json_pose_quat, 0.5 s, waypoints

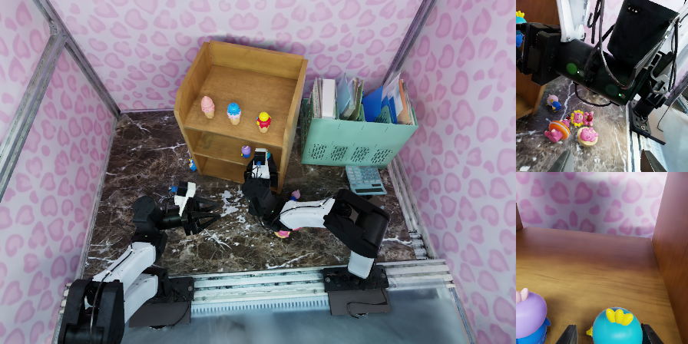R 357 -38 197, 98 -16 -8, -15 -99 6, 42. L 185 114 199, 12 -99 -2, -88 -11 46, 47. Camera -110 2 972, 47 -2 -88, -6 -100 -1
{"right": {"position": [0.357, -0.038, 0.197], "rotation": [0.073, 0.735, -0.037, 0.673], "gripper": 0.042}, "left": {"position": [0.185, 0.114, 0.199], "rotation": [0.576, 0.630, -0.333, 0.400], "gripper": 0.047}}

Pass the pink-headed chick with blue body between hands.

{"right": {"position": [0.338, -0.047, 0.211], "rotation": [0.081, 0.728, -0.070, 0.677]}, "left": {"rotation": [0.577, 0.631, -0.332, 0.399]}}
